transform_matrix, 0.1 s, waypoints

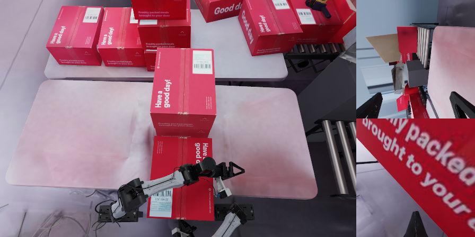R -28 -16 -29, 87 46 -17, 48 -73 49, 0. L 161 -278 268, -4 -98 -21, 1 21 -98, 94. Camera -17 0 1248, 42 -1 -91, -1 -100 1
right matrix: -0.099 0.476 0.874 -0.028 0.507 -0.731 0.456 -0.016 0.856 0.488 -0.169 -0.029; gripper: 0.000
left matrix: -0.999 0.005 -0.039 0.161 0.039 0.215 -0.976 -0.278 0.003 -0.977 -0.215 0.268; gripper: 0.094

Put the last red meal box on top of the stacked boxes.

right matrix: -0.028 0.473 0.881 -0.028 0.529 -0.741 0.415 -0.029 0.848 0.477 -0.230 -0.048
left matrix: -0.999 0.010 -0.032 0.159 0.034 0.189 -0.981 -0.282 -0.003 -0.982 -0.189 0.271; gripper: 0.095
